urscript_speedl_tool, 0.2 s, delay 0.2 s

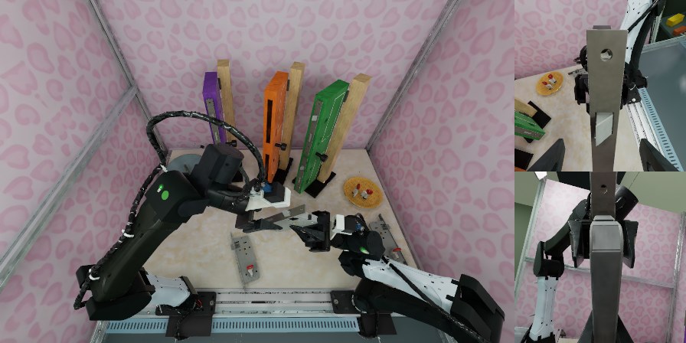R 95 507 237, -87 -50 4, 15 -18 97, 14. L 48 450 235, 86 51 -4, -14 17 -98, 61. Camera 883, 0 78 63, 100 0 0

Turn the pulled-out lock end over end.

speedl(in_tool([0.000, 0.000, 0.000, 0.00, 0.00, 0.00]), a=5) # right
rq_move(255) # right
speedl(in_tool([-0.008, 0.004, 0.007, -0.01, 0.00, -0.01]), a=5) # left
rq_move(87) # left
